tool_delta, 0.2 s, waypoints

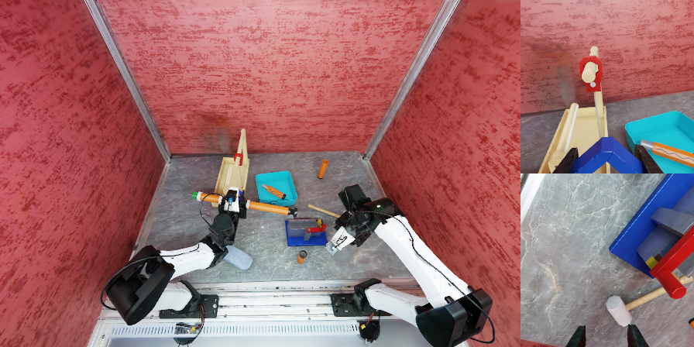R 296 722 313, -2 99 17, -64 -14 75, 32. L -92 674 462, 13 -2 99, 99 6 -13, 42. Camera 888, 0 77 64, 100 0 0

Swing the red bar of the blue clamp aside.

R500500500500500500501 L536480495507524492458
